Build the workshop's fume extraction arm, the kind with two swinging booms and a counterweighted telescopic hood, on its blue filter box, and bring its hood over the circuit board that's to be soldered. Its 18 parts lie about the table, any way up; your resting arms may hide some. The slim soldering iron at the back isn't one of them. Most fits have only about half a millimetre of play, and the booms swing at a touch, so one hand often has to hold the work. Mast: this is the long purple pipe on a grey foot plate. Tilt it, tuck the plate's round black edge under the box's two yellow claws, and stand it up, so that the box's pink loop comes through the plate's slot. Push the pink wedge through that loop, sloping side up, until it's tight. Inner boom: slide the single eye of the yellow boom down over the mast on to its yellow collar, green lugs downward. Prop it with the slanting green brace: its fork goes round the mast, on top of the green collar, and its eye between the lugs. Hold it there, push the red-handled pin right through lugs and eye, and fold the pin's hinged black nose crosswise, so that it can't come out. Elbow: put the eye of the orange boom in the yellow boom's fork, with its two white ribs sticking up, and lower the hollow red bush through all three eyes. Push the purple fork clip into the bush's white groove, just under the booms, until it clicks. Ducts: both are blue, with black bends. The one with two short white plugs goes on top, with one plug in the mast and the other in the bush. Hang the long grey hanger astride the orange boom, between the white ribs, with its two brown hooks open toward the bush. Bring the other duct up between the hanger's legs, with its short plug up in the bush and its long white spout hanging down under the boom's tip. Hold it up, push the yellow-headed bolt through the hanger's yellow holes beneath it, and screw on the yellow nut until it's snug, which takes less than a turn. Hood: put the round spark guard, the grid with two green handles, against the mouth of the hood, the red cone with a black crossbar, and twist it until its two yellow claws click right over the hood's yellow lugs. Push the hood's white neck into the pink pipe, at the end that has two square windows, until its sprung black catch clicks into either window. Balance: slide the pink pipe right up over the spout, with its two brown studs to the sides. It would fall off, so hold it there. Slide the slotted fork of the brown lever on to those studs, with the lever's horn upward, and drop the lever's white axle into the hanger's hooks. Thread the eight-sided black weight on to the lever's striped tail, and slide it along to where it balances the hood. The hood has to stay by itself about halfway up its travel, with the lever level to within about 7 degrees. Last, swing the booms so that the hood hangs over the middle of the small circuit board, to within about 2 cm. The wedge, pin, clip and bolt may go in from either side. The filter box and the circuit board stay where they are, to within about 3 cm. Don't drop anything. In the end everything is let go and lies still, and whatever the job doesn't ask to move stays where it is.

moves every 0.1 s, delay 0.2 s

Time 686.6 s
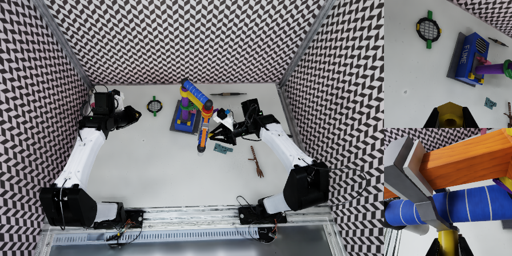C561 R519682341411545498512527596020 L445680365540570560581443512025

L549490515499506469490
L549489511498508470490
L548489506496509470490
L547489502495510471490
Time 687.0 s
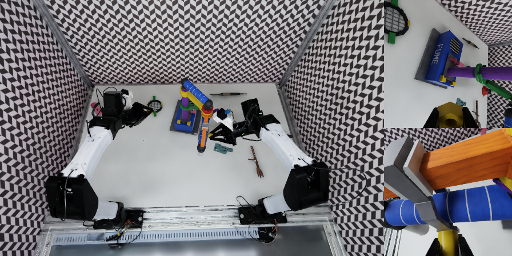C561 R519682341411545498512527596020 L458680370558556558563423512025

L545489497494512472490
L544489494493513473490
L542490489492515474490
L541490486492516475490
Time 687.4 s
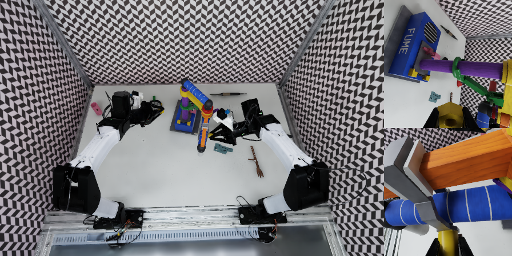C561 R519682341411545498512527596020 L470680371575542551541410514025

L539491481491518476490
L537491478490519478490
L534492474489520479490
L531493471488521481490
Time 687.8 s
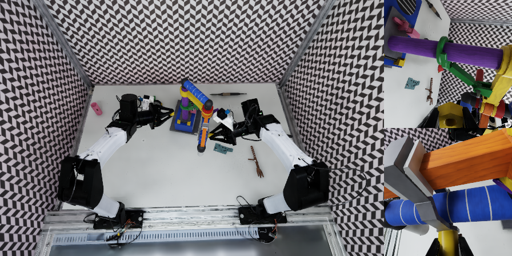C561 R519682341411545498512527596020 L481679367588528538522404520025

L528495467488522483490
L525497465487523485490
L521498463488523487490
L517499464489522489490
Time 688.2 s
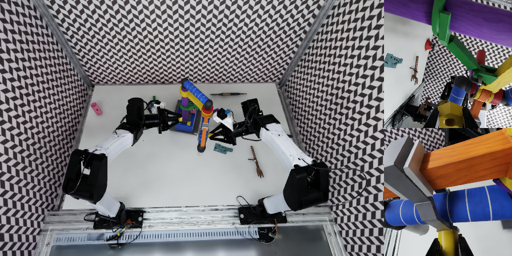C561 R519682341411545498512527596020 L490679360597515520509405531025

L513499469491519492490
L510499473493517494490
L507500477495515495490
L506502479496513496490
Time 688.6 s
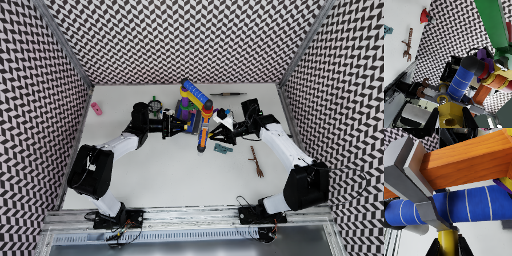C561 R519682341411545498512527596020 L496680351600507502505409541025

L505504482496512497490
L504503486497510498490
L505502490499507499490
L507502492500505499490
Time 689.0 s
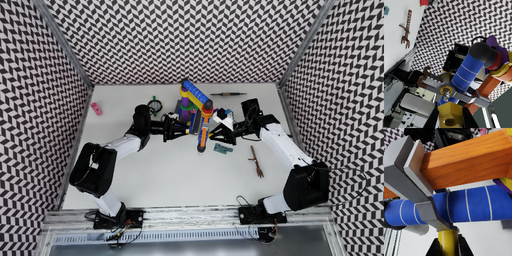C561 R519682341411545498512527596020 L497680346600503492506411546025

L510503493500504499490
L510503494500504499490
L507504497
L504505499
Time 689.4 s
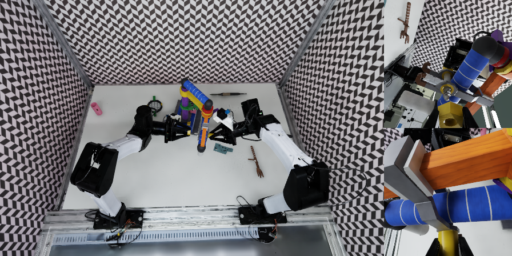C561 R519682341411545498512527596020 L499679344599502489507411546025

L503504500
L503504500
L503504500
L503504500
